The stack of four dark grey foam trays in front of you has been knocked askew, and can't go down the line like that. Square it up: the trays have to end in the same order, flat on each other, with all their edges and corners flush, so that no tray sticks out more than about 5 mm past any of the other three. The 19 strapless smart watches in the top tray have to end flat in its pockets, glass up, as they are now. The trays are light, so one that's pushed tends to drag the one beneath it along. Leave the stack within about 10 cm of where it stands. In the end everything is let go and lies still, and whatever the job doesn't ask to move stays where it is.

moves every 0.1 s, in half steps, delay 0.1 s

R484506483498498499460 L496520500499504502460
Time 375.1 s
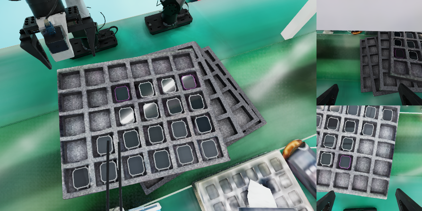C568 R460601313515590458407498463095 L552598373534555424408501460095

R468512469499498497460 L489540499496510503460
R453522450496494494460 L483560494495518506460
R453528441496488489460 L478562489489524504460
R470522452495486488460 L480540486489524499460
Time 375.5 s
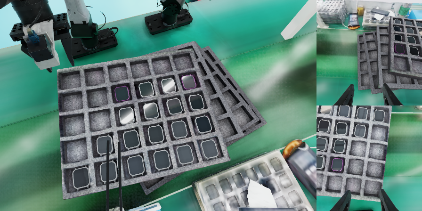C568 R451604307514589458406499466027 L551609373527558423407494463027

R476520450491480487473 L481536480488526497474
R475522447488478483490 L484536474485528495491
R483518458490480484500 L486526478487524496500
R479524452489480481500 L490528471487524496500
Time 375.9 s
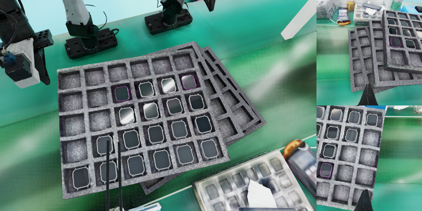C568 R443608300520587456407503462000 L549619371517557420405489472000

R482524451486478480500 L493526463485526495500
R476530444484476474500 L496540454485530499500
R473536442484476474500 L501542447483530503500
R482536442481472471500 L509534437481528502500
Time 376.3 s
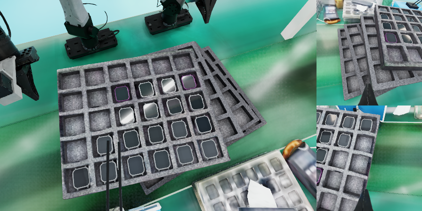C568 R437614292531583453410509456000 L548627366505555417402485484000

R488534447479470470500 L514528431481528502500
R493534452477470469500 L517518424479526501500
R495534455477470466500 L523512418478526500500
R500536460477472466500 L525508412478524500500
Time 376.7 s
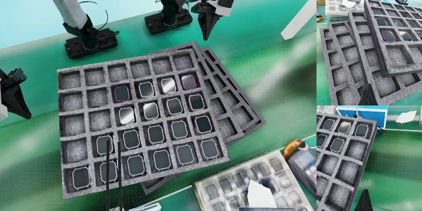C568 R432621284545575452417516447000 L549636356490552415402479498000

R501536462476472463500 L528502407478524500500
R508522475480478472500 L521490430479518497500
R512518479481478471500 L525482427479518497500
R514518480479478470500 L528470420476518495500
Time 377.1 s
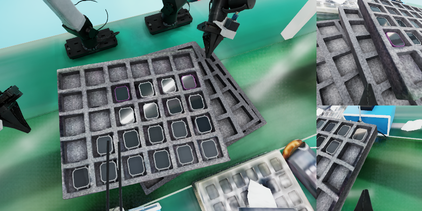C568 R430628279558565451425520438000 L552642346480549415404474508000

R512518484483480471500 L526472424479518498500
R510526485484482470500 L525474421480518499500
R511520487484482470500 L526470419480518499500
R512516488482482469500 L526470415481520502500
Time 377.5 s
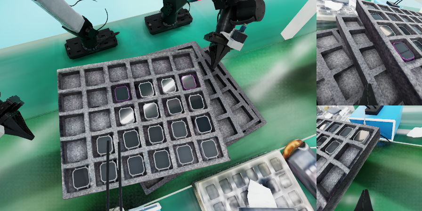C568 R430634276568555452432523430000 L556643334472545415405473516000

R512512490483484471500 L522474424483518503500
R512504493486486475500 L517474439484516501500
R513494495487488476500 L511474450486514502500
R513490497490492479500 L507474459488512501500
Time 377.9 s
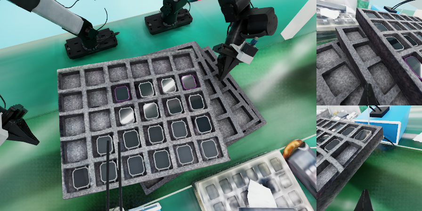C568 R431639274576547454439523424000 L560642325466541415407472523000

R511492501493494479500 L506478465490510502500
R510492503496494480500 L503480470490510502500
R510494503498496481500 L502484472492508503500
R508496502500496482500 L502484474492508503500
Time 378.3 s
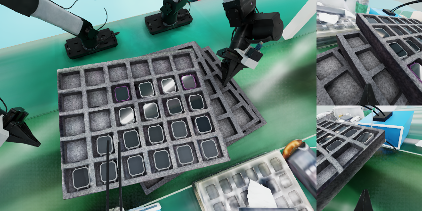C568 R431640273578543455443522421000 L562642321464540416408472526000

R507494504500496482500 L502482474492508503500
R507494504501496480500 L503482475490508502500
R507492504501498480500 L501482480492508503500
R506488505502500483500 L498484486492508503500
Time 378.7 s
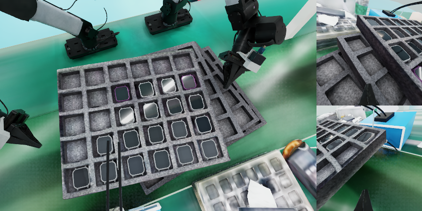C568 R432642273580540456445522420000 L563642318463539416408472527000

R506486505503500486500 L496484489493506501500
R506486505503502486500 L495486491493506501500
R506486505503502486500 L495486491495506502500
R505488504504502487500 L495486491495506502500
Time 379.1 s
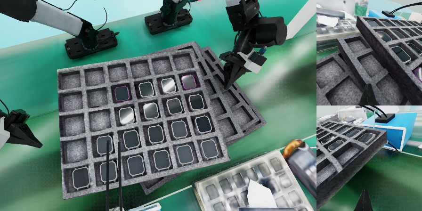C568 R432641273581538456446523419000 L562641318462538416408472528000

R505494504504500491500 L497488492495504502500
R503498504503500495500 L497494496
hold
hold
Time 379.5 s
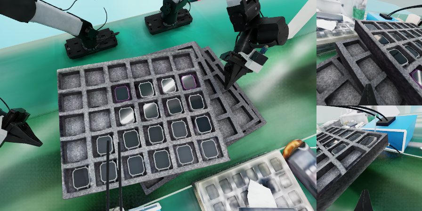C568 R433640274583535456446527420000 L562640317460536416409472531000

hold
hold
R520508496499490497500 L477508489497510501500
R539516493496480494500 L453514477493518501500
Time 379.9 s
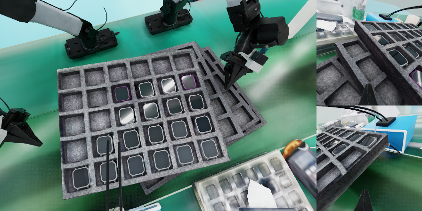C568 R433640274583535456447526420000 L562640316460536416409472532000

R557520488495472491500 L434520467489526504500
R571522491495468491500 L430518466487526505500
R562506501496476494500 L448510479489518504500
R545492509497486496500 L467502490493508501500
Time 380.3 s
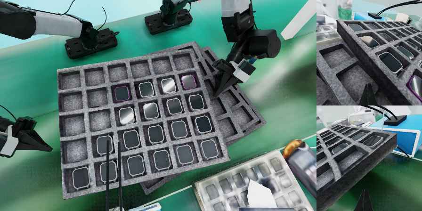C568 R441645271590531468460527413000 L551643310447531421416472545000

R538486514500492496500 L470494498495506502500
R539486517504492495500 L462496501498510504500
R543486521509492495500 L453492506499516506500
R549480522510490494500 L444490510497520510500
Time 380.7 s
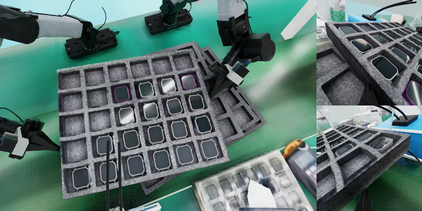C568 R445645272591529471463529412000 L548642309445529421417473548000

R551472523511492492500 L427476513494528513500
R558462526515490487500 L412464517490536515500
R566456528514490485500 L413458522486538515500
R577448529514488485500 L415450527483538516500
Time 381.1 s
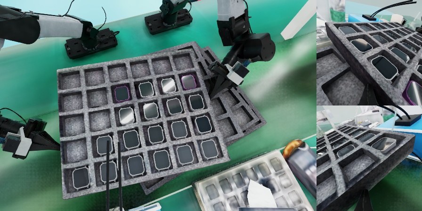C568 R445645272592528471463529412000 L548642309445529421417472548000

R587450532514486485500 L422450537483534516500
R595450533516482486500 L430450548485530517500
R619450539516476486500 L447452572487522518500
R641450545518470486500 L462452586487516518500
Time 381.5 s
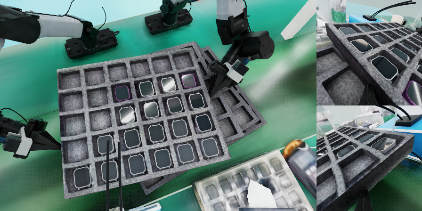C568 R447644272592527472465529411000 L549642312448528419415472546000

R627452545517472488500 L456454572488518516500
R619452547517474488500 L450452560486520515500
R609454547516476490500 L443454552484522514500
R606454548516476490500 L441454551484524514500
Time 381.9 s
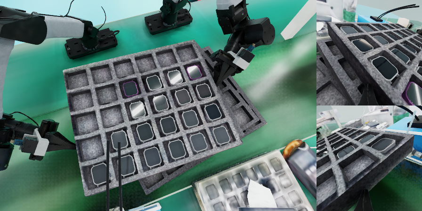C568 R456644273594526479472530409000 L555642321455528415412470536000

R606452548516476490500 L444454546482524514500
R595452547516478490500 L439454534482528514500
R586452547518482491500 L430452530483530512500
R571462542516484495500 L438464523488526512500
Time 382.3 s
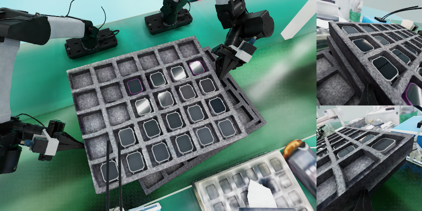C568 R461644274595526483476530408000 L557642325460528413410470532000

R559470538514486498500 L446476520493520510500
R554476535511486501500 L454482516494516508500
R554476535511486501500 L453482515494518508500
R549478533510486503500 L459486515496514507500
R543482530508488502500 L466490515496512507500
R540484528507488504500 L471492515499508506500
R536486527506488505500 L475496514500506504500
R531488524504490506500 L480498514503504504500
R527490522504490506500 L485502513503502504500
R525490521503490508500 L487502514504500502500
R526490519503490508500 L487502514
R528490520503490508500 L487502514
R528490520503490508500 L487502514
R527490522503490508500 L487502514
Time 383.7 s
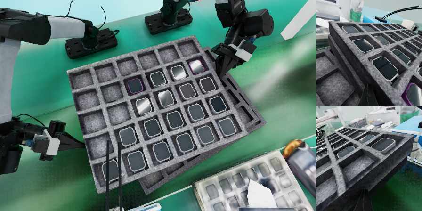C568 R461644274595526484476530408000 L557642326461529413410470531000

R526490519503490508500 L488502512
R525492521504490506500 L488504510
R524492519506492501500 L488504505502504505500
R522492518508494497500 L488504505502504505500
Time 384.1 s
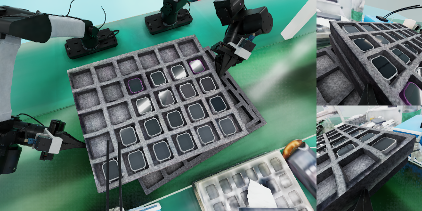C568 R461644274594530485476527407000 L557642327462530412409471529000

R523492516508496497500 L489504504502504505500
R522492518508496497500 L489504504502504505500
R522492518508496497500 L489502504502504505500
R522492518511496496500 L490502502502504505500
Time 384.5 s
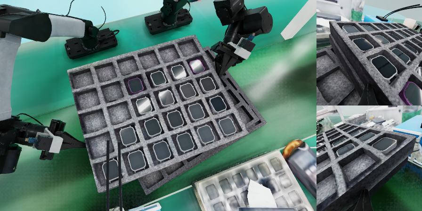C568 R461644274594531484476525406000 L557642327462530412409472529000

R522492518511496496500 L490502502501504507500
R522492518512496495500 L490502502502504505500
R522492518512496495500 L490502502502504505500
R523492516512496495500 L490502502502502505500
R523492516512496495500 L490502502501502507500
R522492518512496495500 L490502502501502507500
R522492518512496495500 L490502502500502504500
R522492518512496495500 L490502502500504504500
R522492518512496495500 L490502502500504504500
R533490523516494490500 L471490499496514509500
R546488529522492486500 L450476498489524513500
R562476537524490483500 L441464502484530514500
R576464544528488478500 L430452506479536516500
R577466547528488478500 L434452508480536514500
R578466550530488479500 L437452509480534514500
R568476547526488484500 L449464508484526514500
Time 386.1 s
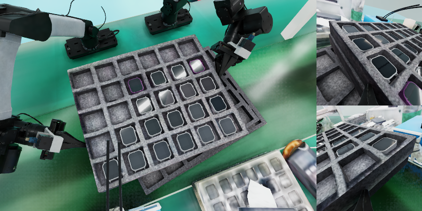C568 R461644274594530484476525406000 L557642328462530412409471529000

R560484541524490487500 L457474506488522512500
R551490536521490490500 L462482501491518509500
R552490535521490490500 L462482501491518509500
R547492532520490492500 L469486500492514507500
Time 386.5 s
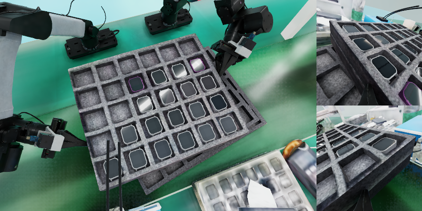C568 R462644275594530484476526406000 L558642328462529412409470529000

R541494529519490494500 L474488498495512506500
R538498527517492493500 L479492498496510505500
R532500525516492495500 L483496498497506505500
R530502521513492495500 L490498497498504504500
R524504519513494497500 L495500497499502502500
R524504519513494497500 L495502497
R524504519513494497500 L495502497
R524504519513494497500 L495502497
R524504519513494497500 L495502497
R524504519513494497500 L495502497
R524504519513494497500 L495502497
R524504519513494497500 L495502497
R524504519513494497500 L495502497
R524504519513494497500 L495502497
R524504519513494497500 L495502497
R524504519513494497500 L495502497
R524504519513494497500 L495502497
R524504519513494497500 L495502497
R524504519513494497500 L495502497
R537496525517492493500 L476488495496512505500
R547488532521492488500 L454476493489522508500
R562476537525490486500 L445464493484530510500
R577466542528486480500 L438452494479536512500
R577466542528486480500 L441452493479536512500
R577466542527486482500 L442452491479534512500
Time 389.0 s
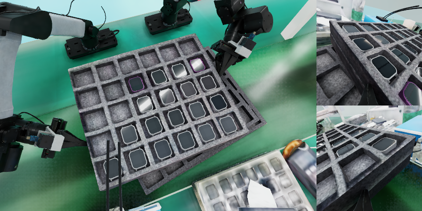C568 R462644275594530484476525406000 L558642328462530412409470529000

R567476540525488486500 L455464491484528510500
R560484536524488487500 L464474491487522509500
R555490534522488491500 L470482492489518508500
R555490534522488491500 L470482492489518508500
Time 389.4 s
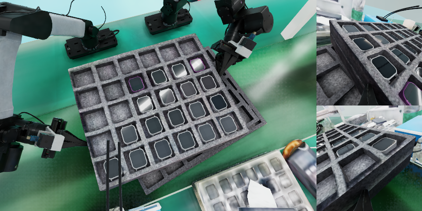C568 R462644275594530484476525406000 L558642329462530412409469529000

R549492531520490492500 L478486491492514507500
R544496528519490494500 L482490491493512505500
R539498526517490493500 L487492491496508505500
R535500524516492495500 L491496491496506503500
R531502522515492496500 L497500492496504503500
R526504519513494495500 L502502492499500502500
R526506519513494497500 L502504492
R526506519513494497500 L502504492
R526506519513494497500 L502502492
R526506519513494497500 L502502492
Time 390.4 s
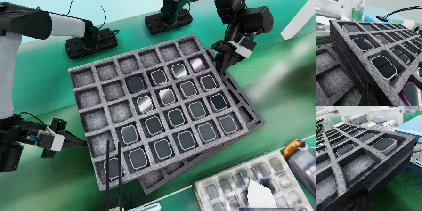C568 R462644275594530484477525406000 L558642329462530412409468528000

R526506519513494495500 L502502492
R526504519513494495500 L502502492
R526504519513494497500 L502502492
R526506519513494495500 L502502492
R526506519513494495500 L502502492
R526506519513494495500 L502504492
R526506519513494495500 L502504492
R526506519513494497500 L502502492
R526506519513494495500 L502502492
R526506519513494495500 L502502492
R539496526519492494500 L480490490494512504500
R549488531523490489500 L459478489488522507500
R565478536526488484500 L450464489480528508500
R578466541528486480500 L441452489477536511500
R579466539528486480500 L444452486476536508500
R579466539528486480500 L448452483478536509500
R569476536525486486500 L461464485482528509500
R561486534524488487500 L468474484486522506500
R555492534523488489500 L474482485488518505500
R556492532523488489500 L474482485489518504500
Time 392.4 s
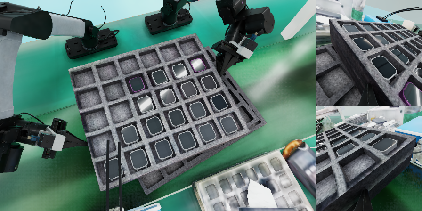C568 R462644275594531485477524406000 L558642328461530413410467529000

R550494529521490490500 L480486486490514502500
R544496528521490490500 L487490485493510501500
R540498527520492492500 L492492485494508499500
R536500522517492493500 L496496485495506497500
R532504520517494493500 L501500485496502498500
R528506520516494495500 L507502486497500496500
R527506518516494495500 L507502486
R527506518516494495500 L507502486
R527506518516494495500 L507502486
R527506518516494495500 L507502486
R527506518516494495500 L507502486
R527506518516494495500 L507504486
R529506519516494495500 L507502486
R529506519516494495500 L507502486
R527506518516494495500 L507502486
R527506518516494495500 L507502486
R527506518516494495500 L507502486
R527506518516494495500 L507502486
R527506518516494495500 L507502486
R527506518516494495500 L507502486
R500504504508500497500 L521502497499494497500
R472504493503506499500 L536502509499488497500
R450502480497512501500 L549500518500484500500
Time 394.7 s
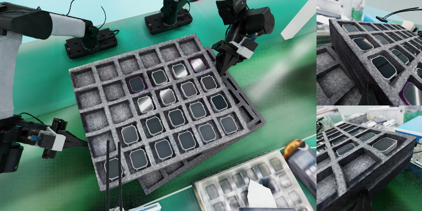C568 R462644275594531485477524406000 L558642329461529413410466529000

R452508485500512500500 L545510518502492496500
R454518489501512498500 L544516510502500487500
R459526493504510497500 L544520501499506479500
R463532498504508495500 L546524498497508474500
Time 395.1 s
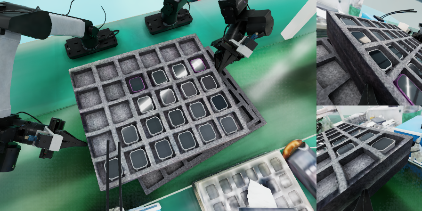C568 R460644275594531484476525406000 L557644332455528415415459532000

R466540501506508496500 L543526499498510472500
R467546504509508495500 L539530502499512470500
R467550504509508495500 L539532502500514469500
R465550503509508495500 L538536505500514469500
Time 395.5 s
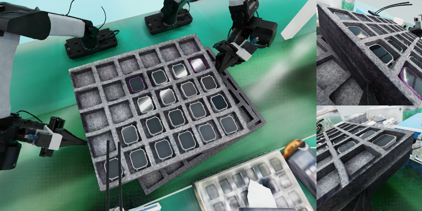C568 R460646276594531485476527407000 L558647332448529420417462540000

R465550503509508495500 L534538508501516471500
R465548503510508494500 L532540511501516471500
R474538503507508495500 L526530506502512474500
R481530502504508495500 L519522503501506476500
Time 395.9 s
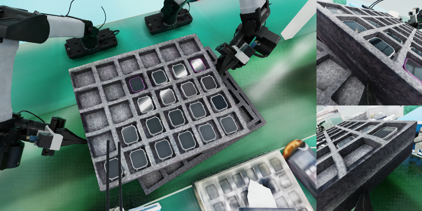C568 R459649278594530486476531408000 L558650333441529425420466549000

R486522502502508496500 L516516499503500477500
R488514497498508499500 L516514495503498477500
R489504490494508499500 L515512492503498477500
R492496489492508498500 L517506488501498476500
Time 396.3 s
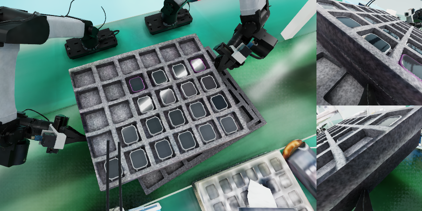C568 R460652280595529486476535410000 L556650334441530425420466550000

R491494487492508498500 L520504487502498479500
R491494487494506499500 L520506487502498479500
R491494487495506497500 L520506487501498480500
R491494487495506497500 L520506487502500479500
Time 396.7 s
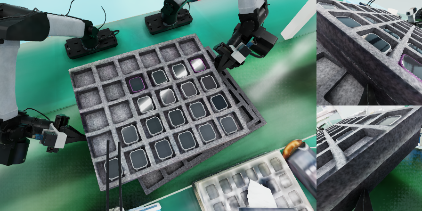C568 R460652280594530485475535410000 L556650334442531425419466549000

R491494487494506499500 L520506487502500479500
R491494487492506498500 L520506487502500479500
R490494488492504498500 L520506487501500480500
R491494491495504497500 L519506489499500484500
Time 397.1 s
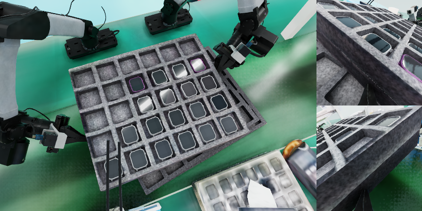C568 R460652280594530484474533409000 L556650333442532425419468549000

R490496493 L518506491500500487500
R490498493 L514506494501498489500
R491498496 L514506498502498492500
R495500497 L513506502
